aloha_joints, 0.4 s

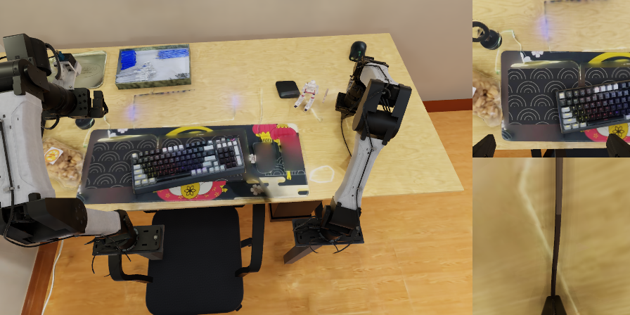R joints -19 134 107 -61 0 2, 431 -456 13, 2 0 -100, -35 -94 0, 2. L joints 12 78 97 -84 5 10, 276 352 305, 43 0 -90, 0 -100 0, 95. Camera -165 -25 862, 46 -1 -89, -4 -100 -1
[0.210, 1.358, 1.697, -1.473, 0.090, 0.183, 1.00, -0.329, 2.345, 1.864, -1.071, 0.001, 0.027, 0.03]

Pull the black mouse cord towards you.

[0.210, 1.358, 1.697, -1.473, 0.090, 0.183, 1.00, -0.326, 2.345, 1.896, -1.137, 0.010, 0.028, 0.00]
